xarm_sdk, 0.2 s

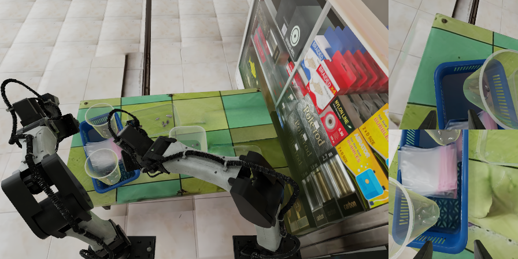R 262 202 129, 39 46 -80, 44 -85 -27, 42. L 381 431 143, 68 3 -73, 29 -93 23, 31. Camera -80 17 825, 54 -2 -84, -1 -100 2
right.set_servo_cartesian([262.4, 202.2, 128.7, -161.1, -32.0, 17.0])
right.set_gripper_position(378)
left.set_servo_cartesian([381.5, 431.1, 143.4, 162.6, -39.9, 28.8])
left.set_gripper_position(284)

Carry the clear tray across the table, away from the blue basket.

right.set_servo_cartesian([240.5, 103.8, 153.3, -167.4, -28.8, 12.2])
right.set_gripper_position(457)
left.set_servo_cartesian([346.1, 376.3, 176.1, 167.1, -42.3, 4.1])
left.set_gripper_position(293)
